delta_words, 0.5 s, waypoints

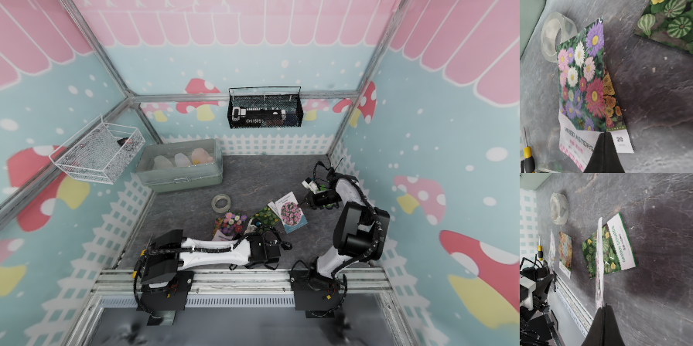R 189 665 337, -74 67 7, 67 72 16, 0. L -94 710 199, -36 75 56, 77 57 -28, 0. Camera 797, 0 78 62, 100 0 0

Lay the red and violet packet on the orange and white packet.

R away 1 tipaway 0 close 1 L left 16 down 31 away 9 ccw 18 tipleft 4
